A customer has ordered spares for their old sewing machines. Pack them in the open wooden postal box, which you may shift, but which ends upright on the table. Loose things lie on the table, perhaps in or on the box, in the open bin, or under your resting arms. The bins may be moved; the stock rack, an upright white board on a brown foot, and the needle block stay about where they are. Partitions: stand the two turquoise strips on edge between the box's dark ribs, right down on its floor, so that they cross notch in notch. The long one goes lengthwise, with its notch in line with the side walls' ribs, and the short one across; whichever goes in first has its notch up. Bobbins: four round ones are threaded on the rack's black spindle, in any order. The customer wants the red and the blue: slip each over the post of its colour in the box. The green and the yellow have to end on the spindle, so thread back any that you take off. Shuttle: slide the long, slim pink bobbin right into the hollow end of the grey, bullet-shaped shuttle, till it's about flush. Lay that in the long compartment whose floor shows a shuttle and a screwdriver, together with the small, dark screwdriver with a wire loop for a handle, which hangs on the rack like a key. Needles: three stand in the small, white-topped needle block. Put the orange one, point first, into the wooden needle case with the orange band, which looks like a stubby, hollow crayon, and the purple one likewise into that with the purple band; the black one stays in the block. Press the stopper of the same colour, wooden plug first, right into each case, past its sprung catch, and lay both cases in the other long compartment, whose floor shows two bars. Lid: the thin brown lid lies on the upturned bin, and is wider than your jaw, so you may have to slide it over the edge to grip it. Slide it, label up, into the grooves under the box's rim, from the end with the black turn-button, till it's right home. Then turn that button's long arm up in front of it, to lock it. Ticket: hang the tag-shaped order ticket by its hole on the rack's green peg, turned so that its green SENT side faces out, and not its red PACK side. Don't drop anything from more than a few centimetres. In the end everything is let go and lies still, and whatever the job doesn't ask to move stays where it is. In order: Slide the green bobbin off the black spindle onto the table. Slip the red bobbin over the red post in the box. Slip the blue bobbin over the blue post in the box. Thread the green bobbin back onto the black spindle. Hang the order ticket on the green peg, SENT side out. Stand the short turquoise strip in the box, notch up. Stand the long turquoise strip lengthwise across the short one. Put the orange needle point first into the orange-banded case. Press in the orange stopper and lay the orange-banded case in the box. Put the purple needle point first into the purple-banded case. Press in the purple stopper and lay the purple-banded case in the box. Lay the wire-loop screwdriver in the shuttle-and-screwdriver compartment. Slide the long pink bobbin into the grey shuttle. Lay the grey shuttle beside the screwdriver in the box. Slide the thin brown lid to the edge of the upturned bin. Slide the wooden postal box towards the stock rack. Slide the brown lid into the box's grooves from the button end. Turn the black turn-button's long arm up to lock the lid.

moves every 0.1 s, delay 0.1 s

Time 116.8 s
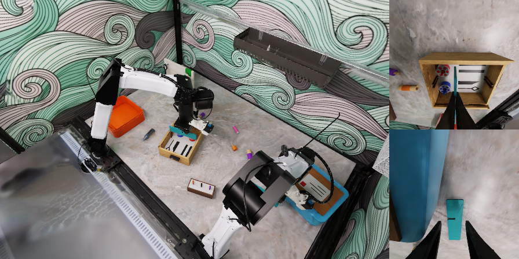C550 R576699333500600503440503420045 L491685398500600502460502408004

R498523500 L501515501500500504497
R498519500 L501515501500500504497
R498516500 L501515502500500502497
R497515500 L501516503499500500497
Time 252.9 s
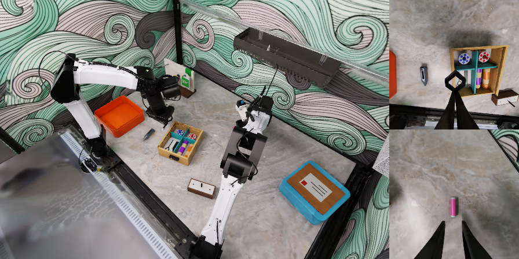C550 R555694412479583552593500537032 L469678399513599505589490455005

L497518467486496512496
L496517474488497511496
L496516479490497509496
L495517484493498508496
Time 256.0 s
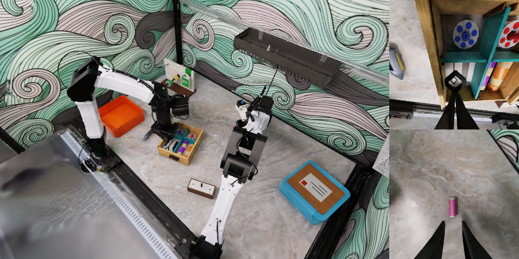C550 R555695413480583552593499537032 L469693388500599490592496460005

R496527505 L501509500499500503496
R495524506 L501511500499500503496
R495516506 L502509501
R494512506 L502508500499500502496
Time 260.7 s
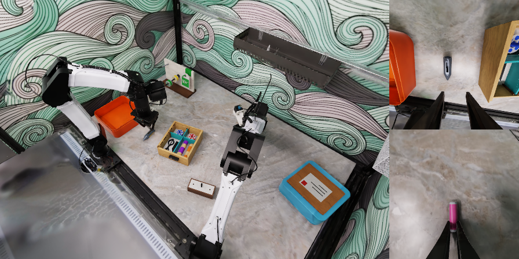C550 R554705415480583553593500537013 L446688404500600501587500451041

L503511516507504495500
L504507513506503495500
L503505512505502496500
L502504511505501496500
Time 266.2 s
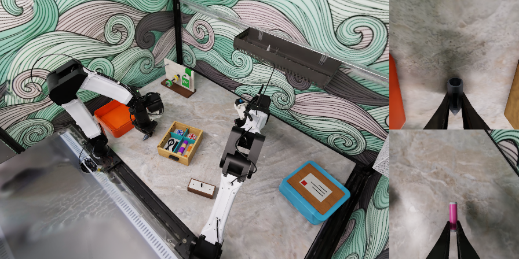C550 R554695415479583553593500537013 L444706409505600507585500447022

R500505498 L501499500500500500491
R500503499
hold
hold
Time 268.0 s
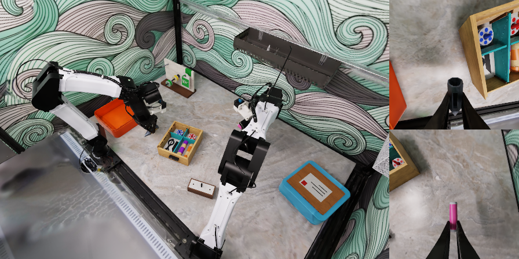C550 R555671392482590540581490558013 L453688400523597497571482432022

R506448472501492489490 L518476482496512487490
R506448468500492488490 L521473479496513485490
R505456471500494490490 L518476483497511487490
R502455468501491487490 L521474481496512485490
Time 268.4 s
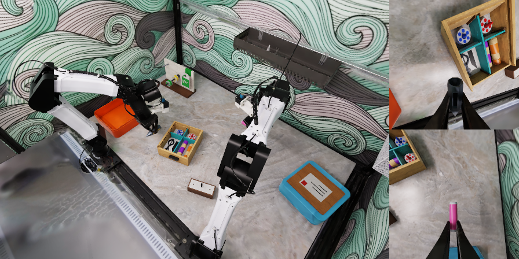C550 R557660387486591539575484564013 L457683395530595492562474426022

R501456465500488484490 L525472479495514483490
R501460466500489484490 L524473480496514483490
R495469464500486482490 L530474477496516479490
R491478462499484480490 L535476474495518476490
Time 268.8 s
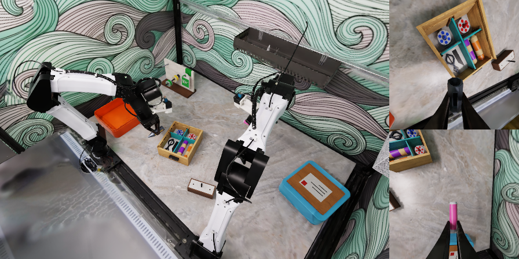C550 R556651380492592539564475572013 L461680390537592484551466421022

R487487458497482479490 L538478470494520473490
R489489461498481477490 L539480468494522472490
R488490464499479476490 L537484467493522473490
R488491465499479476490 L536485466493523473490
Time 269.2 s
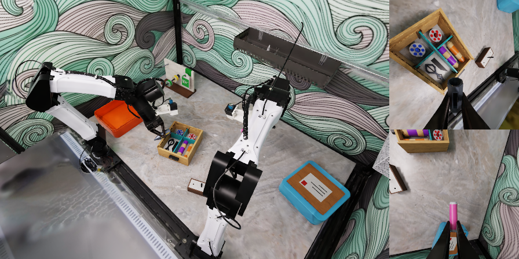C550 R552650368499594534548470583013 L470677384549583474532455417022

R490491466499479475490 L537486466493523473490
R491491467499480475490 L536485465493523473490
R487493470499480475490 L536483465493523472490
R484494474499480475490 L535481465493523471490
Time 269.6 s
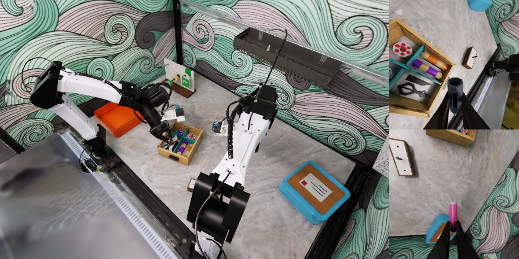C550 R545649356511594534519465592013 L480677374556571457504445416022

R478496480499480475490 L534480465493524470490
R475496484499481475490 L533479465492524470490
R473497487499482476490 L532478465492524470490
R473497488499484476490 L530477464492524470490
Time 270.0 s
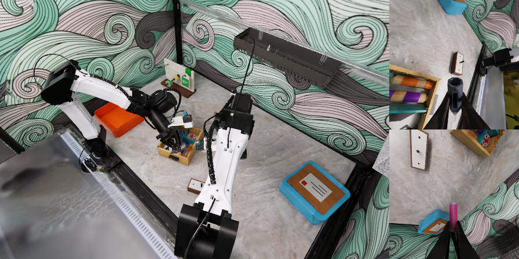C550 R533649350520591536489466593013 L489678366558557442479441422022

R476498488499486478490 L529474464492525469490
R478498488500487479490 L529471464492525468490
R488497490501492483490 L531468466493525467490
R494496492501495486490 L531466466493524466490
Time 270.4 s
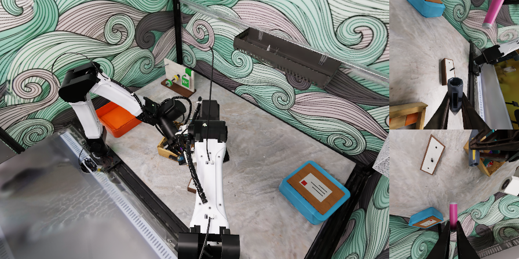C550 R520651347527588538465472589013 L497680357553543427456441433022

R503495495502499489490 L528467468493523468490
R507496496502501492490 L522470471493521471490
R508496496502502494490 L514472479494517476490
R508495497502502495490 L509473484495514479490
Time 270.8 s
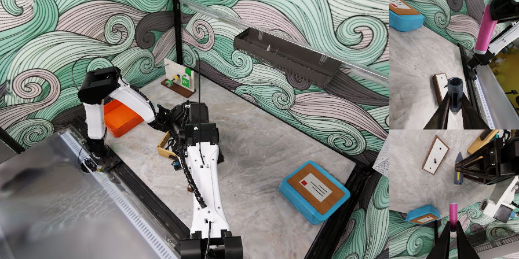C550 R519651347530587539462474589013 L505678350548531418438446443022

R508495497503502495490 L506475486496512482490
R506497497503502495490 L504477488497510484490
R503500499503502496490 L501479490498508486490
R499504501502501497490 L499481493498507488490
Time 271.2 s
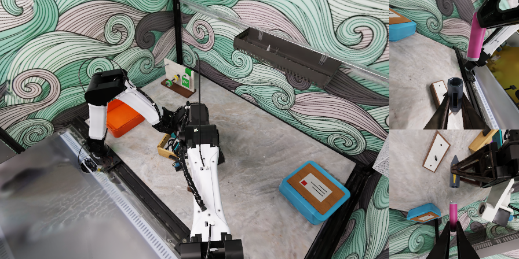C550 R520650346533586540461474588013 L508676347545525414430450449022

R498506502 L499482494498506489490
R499505502 L499482495499506489490
R499504502 L500483495499505490490
R498504502 L500485496499504491490
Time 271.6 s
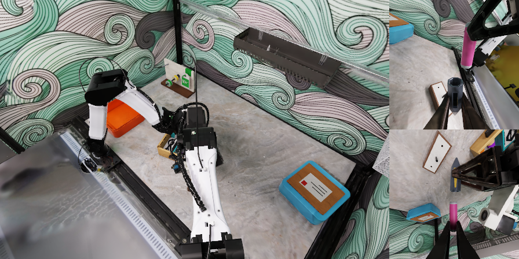C550 R519652346534585540461474588013 L508675346543523413427452451022

R497504502 L500488497499503493490
R497504502 L500492498500502496490
R498505502 L500495499
R499504501 L500497500
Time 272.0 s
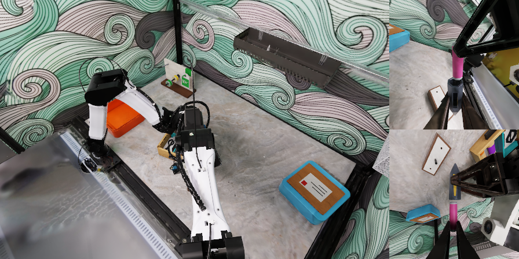C550 R518654346534585540461474588013 L508672345542520411423456454022

R500502501
hold
hold
hold
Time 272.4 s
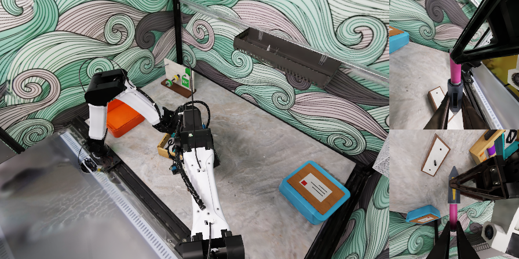C550 R518655347534585540461474588013 L508672345542520411423457454022

hold
hold
L500498501
L501498501
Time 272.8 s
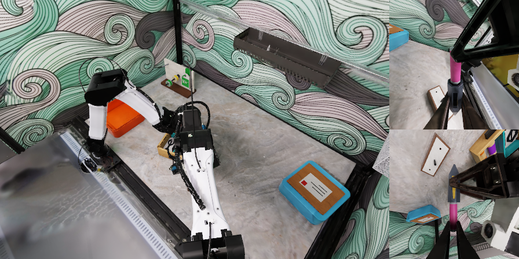C550 R518655347535585540462473588013 L508672345541521411423455454022

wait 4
L502499499500500498490
L502498498
L504496498500500497490
L505494498500500496490
L506491498500500495490
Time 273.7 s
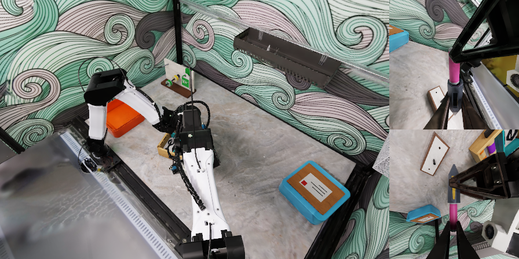C550 R518654347535584541462473588013 L508672345542520411423456454022

L507489498500501494490
L508488498500501493490
L507488498500501493490
L506490497500501494490
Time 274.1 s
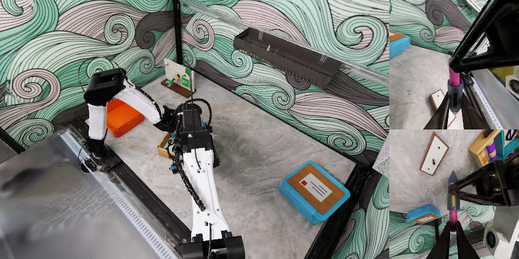C550 R518654347535584541462472588013 L510669345542519411421459453022

L505491497500501494490
L504492497500501495490
L503495498500501496490
L502496498500501496490
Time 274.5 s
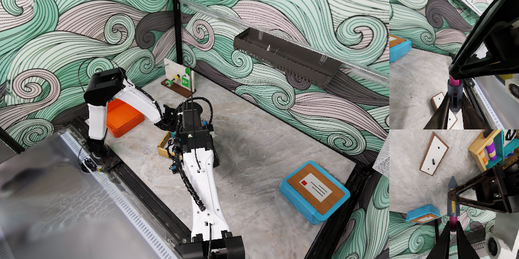C550 R518654347535584541462472588013 L511667345543518412421461453022

L501496497500501496490
L501497497500501496490
L501497498500501496490
L501497498500501497490
L500498498
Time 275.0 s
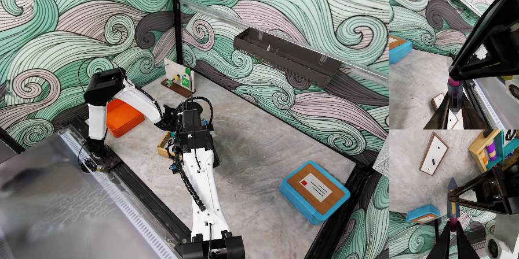C550 R518654347535584541462472588013 L512667345544518412420463453022

L500498498
L500499498
L499499498
L499499498
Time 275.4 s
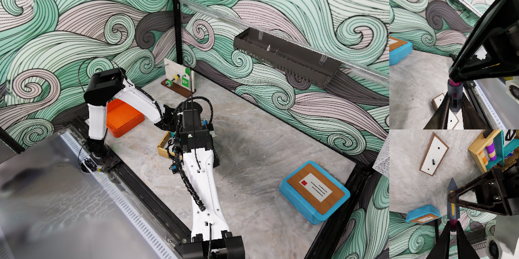C550 R518654347535584541462473588013 L512666345544518412420463453022

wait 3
R501500500499500500514
R501500500499500500514
R500500500500500500511
R499499502 L501502502
R499499503 L501502502
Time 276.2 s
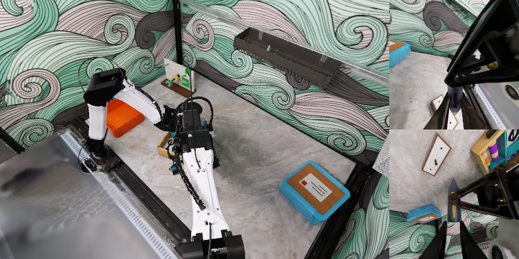C550 R518655346535585540462474589025 L512666344543517411418465454022

R499499503 L501502502
R499499503 L501502502
R499499503 L501502502
R499494500 L501502502
R500490497501501500500 L501502502
R501482495 L501502501
R502475493 L500502501
R502474493 L500504501
R502477493 L500506501
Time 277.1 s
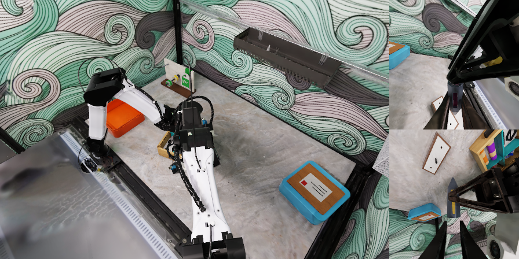C550 R518650346535584541462473588025 L512664344542516411417466455022

R507487491502504502500 L499507506501495506490
R511493490504506504500 L499509512501491509490
R522499485508512507500 L495511517501485513490
R529503481511515509500 L491512522501480518490
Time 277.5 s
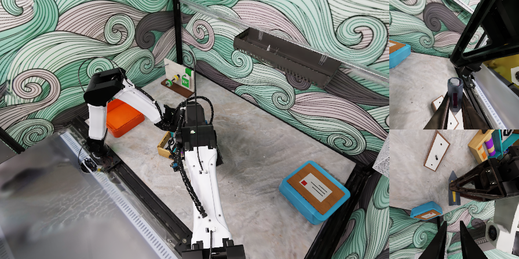C550 R522648343535585540468471590025 L512666345544518412420463452022

R533506480513518510496 L487510525500477520490
R533505483515518510500 L488508526500476521490
R520501493512511507500 L492508520500481516490
R521501495512511507500 L491512520500481518490
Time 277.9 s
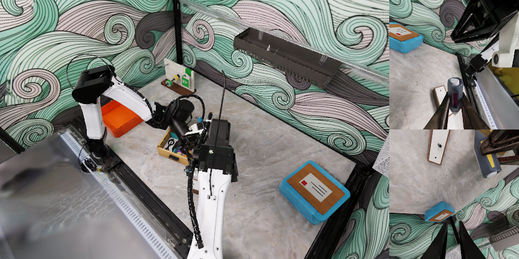C550 R533651335536584540489461592022 L508667350555525420434454440022

R524501494513512507500 L489515522500480520490
R521502494510510506500 L489514519499483517490
R522500493512510506495 L488512521499481517490
R524500494513511506495 L487513522499480518490
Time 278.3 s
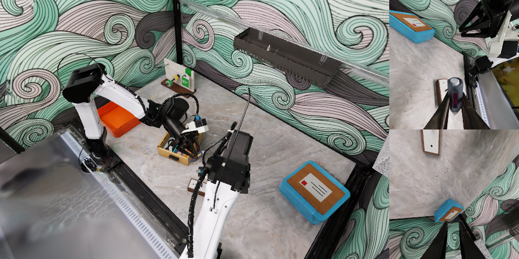C550 R541654330536584541507453588020 L505669354562533429451446432022

R522500495511509505500 L488513519500483516490
R523500495512510504500 L487512521500482517490
R526500495513510505500 L486514523500480518490
R522499495512509504500 L486515520500482517490
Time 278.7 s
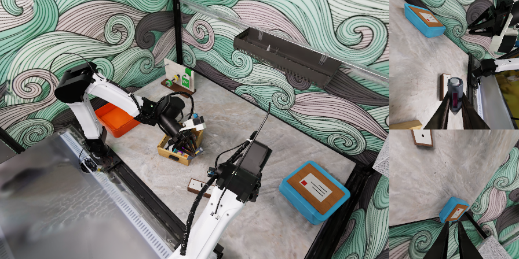C550 R549656325537583542522449583018 L503670358566540437465442427022

R524499496512510504500 L484515522500481518490
R525500498513511504500 L483517524500479519490
R530503495514516506500 L480518526499477521490
R530504496515518506500 L478519528499475522490
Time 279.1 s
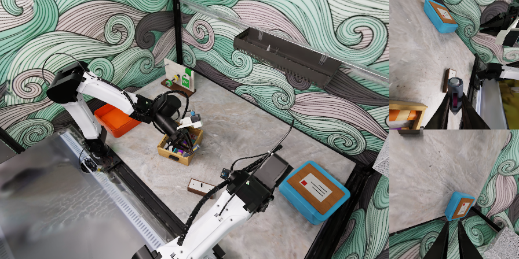C550 R557658320539582542538444573018 L499672362569549447484439423022

R528503499516519507495 L478519529500474523490
R528502500517520507495 L477521529500474524490
R529501500517520507495 L476520529500474524490
R528502500517521507500 L477517529500474523490
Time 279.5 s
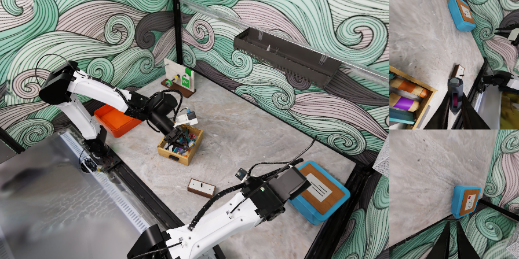C550 R567663316541581542560441555012 L493676368567563462514438423022

R528502500517521507500 L479513530501474522490
R529502500518521507500 L480509530501474520490
R530501499518522507500 L479509530501474520490
R530501499517522507500 L477510530501474521490
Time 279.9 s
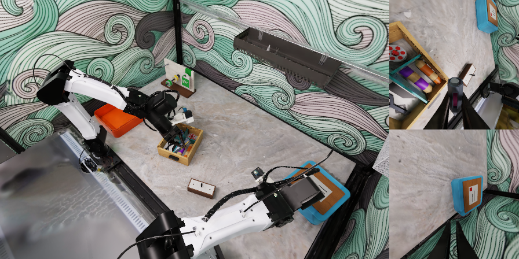C550 R575667313543580542575443532011 L488679374561575474540443428022

R530501499517522507500 L477510530501473521490
R530501498517522507500 L476510529502473521490
R531500497518522507495 L475513529502474522490
R531499498518522506495 L473515529501474523490
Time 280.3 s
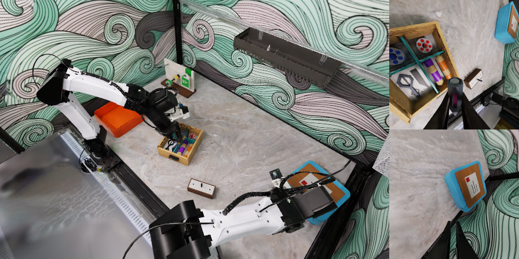C550 R582670311544580541585448511009 L485679379554583485559450437022

R530499500517522506500 L474517528501475523490
R529498501517523505500 L474516526501476522490
R526497505517523506500 L476514522502480519490
R524496508517523505500 L478513519502483516490
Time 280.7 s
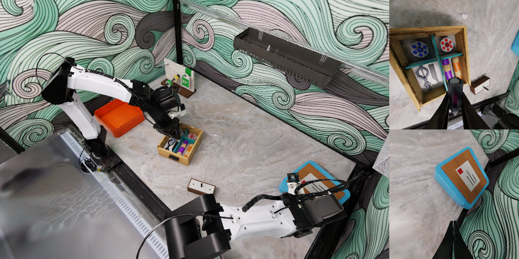C550 R589675309545580541589459482003 L482681385541591493579461452022

R522497510517523506500 L480515515502487513490
R521497509516524505500 L483518512502489510490
R521498509515525506500 L485519510502492508490
R520499509515525506500 L486522509503493507490
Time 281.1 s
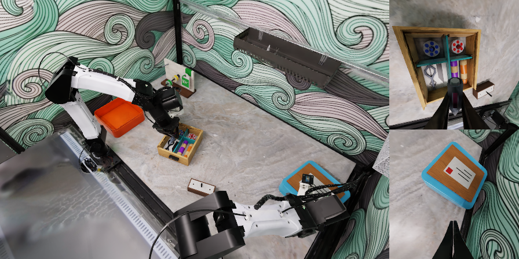C550 R593678311546579540586471458003 L480683387537593495583465457022

R521500509515525506496 L486525508503494507490
R522499508515526506500 L486526508503494507490
R522498509515525505500 L487524507502495507490
R523497509515525505500 L488523507502495506490
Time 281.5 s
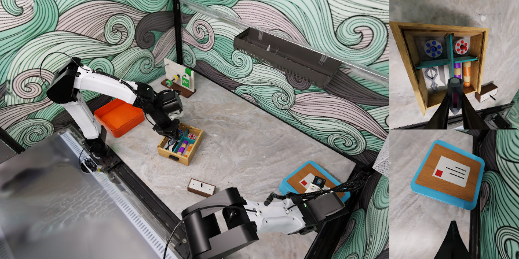C550 R595682312546580538576486436000 L480687387535593496584466458022

R531495509514523503500 L488519507502495506490
R539494509513521502500 L487516507502495506490
R549490510511516498500 L486513507502495506490
R553488510508511496500 L486512507502495506490
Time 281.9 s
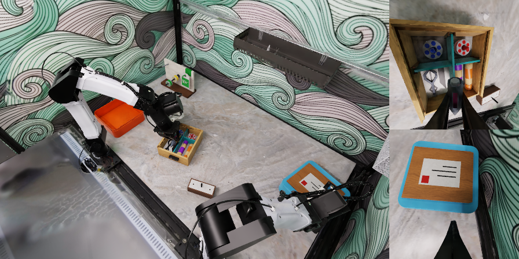C550 R600686314545582536564498423000 L480689387536593496584466458022

R555487509506507494500 L485512507502495507490
R552487509504504494500 L486510506502496506490
R540487506504503494500 L490507504502497505490
R535487505503502494500 L492505502501498504490
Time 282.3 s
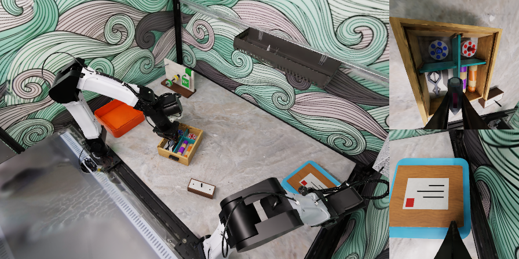C550 R614688317547581536559501419000 L478691389533594499586469460022

R531487504503501494500 L494503501
R531487505503501495500 L497502500
R528488504503501495500 L498501499
R523489505503500496500
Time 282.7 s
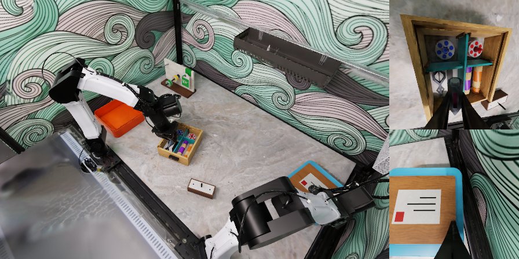C550 R620688317548580535558501419000 L477691389531595500588471461022

R519489504503500496500
R518489504502500496500
R517489504502500496500
R518490505502500496500
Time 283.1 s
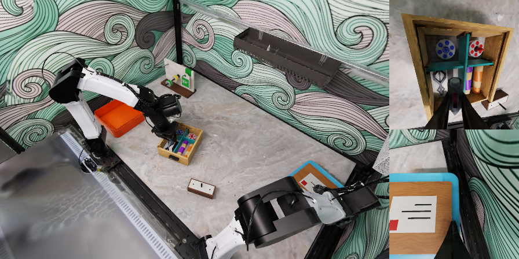C550 R624688318549580535558500419000 L477692389531595500588472461022

R517490504502500497500
R514490503502500497500
R512489503502500497500
R510489502502500497500
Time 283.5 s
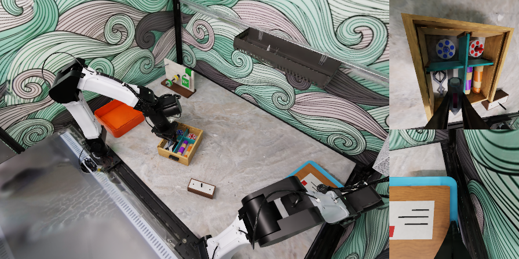C550 R626688318549580535558500418000 L477692389530595500588472461022

R510489502502500497500
R509489503503500497500
R509490503503500496500
R508491503502500497500
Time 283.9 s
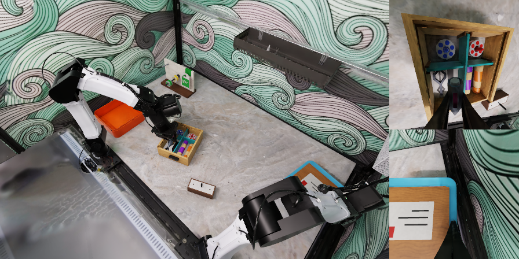C550 R627687318549579535558500418000 L477692389530595500588472461022

R506493502502500497500
R505494502
R503497502
R502498501
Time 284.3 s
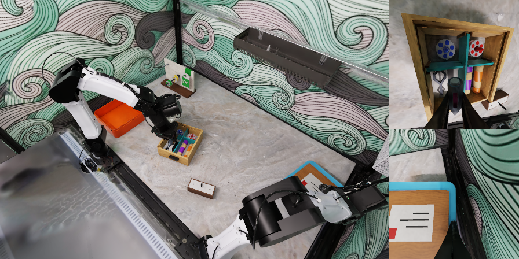C550 R628686319551578537558500419000 L477692389530595500588472461022

hold
hold
hold
hold
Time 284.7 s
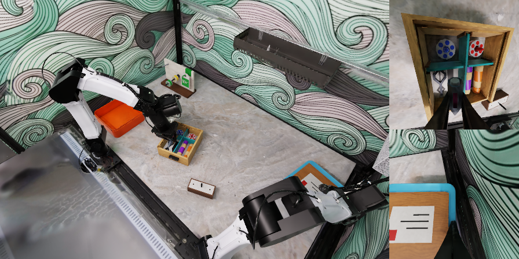C550 R629685319552577537558500419000 L477692389530595500588472461022

hold
R498504501 L500501499
R498507503499499500500 L501503498499500501490
R498511503 L501505497
R497515502 L502506497499501502490
R496518500 L502509498499501503490
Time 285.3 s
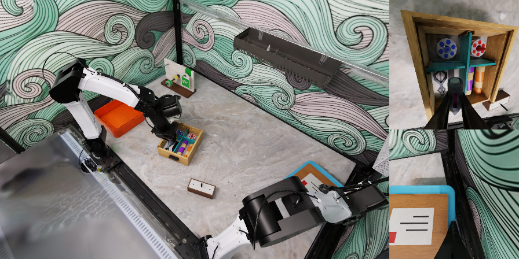C550 R630685319553576538558500418000 L476693389529596499588473461022

R495519499 L502511498499501503490
R495515499 L503507499
R495511499 L504505499499500501490
R495509499 L505505499
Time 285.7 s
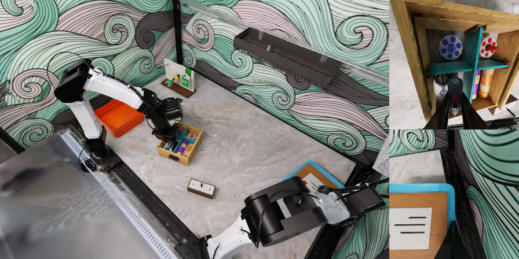C550 R630688319553576538558500418000 L475696389525597499589476462022

R495509499 L505507499499500501490
R495509499 L505507499500500501490
R494509499 L504507500500500502490
R495508499 L505506500
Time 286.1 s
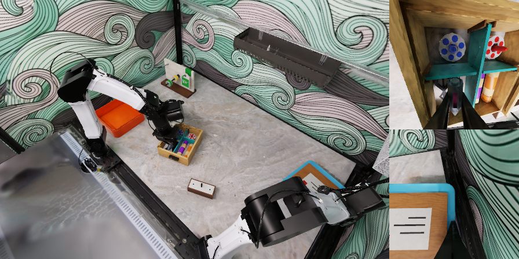C550 R629689319553576537558500418000 L475699389522598498590479462022

R497506500 L505503499
R499503500 L506499499
L506497499
L505498499
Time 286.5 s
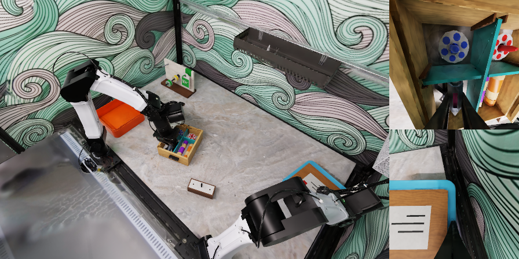C550 R628690319552577537558501418000 L475700388521598498590480462022

L505498499
L505498499
L505498499
L504498500
L504497500
L504497501
L503498501
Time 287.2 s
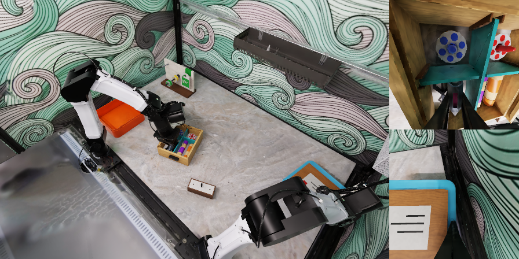C550 R628690319552577537558500419000 L476700388522598498590479462022

hold
hold
hold
R498500503 L499500500500500500514
